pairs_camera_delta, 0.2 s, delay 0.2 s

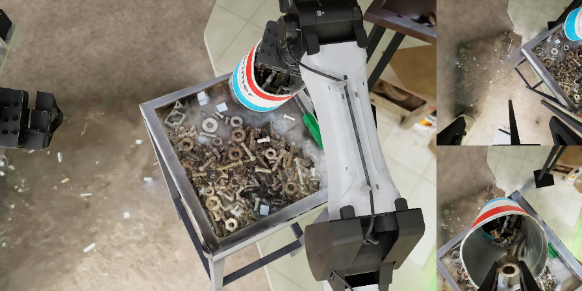R 116 -147 725, 2 -5 100, 96 27 0, 24. L -258 -44 564, 10 -8 99, 98 17 -9, 94. Camera 802, 0 -40 -92

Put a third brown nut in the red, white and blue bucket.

R: position x=+1 y=-7 z=+19 rotation rx=+1.7 ry=-1.6 rz=+0.4 grip=-24 | L: position x=+0 y=+0 z=+0 grip=+1
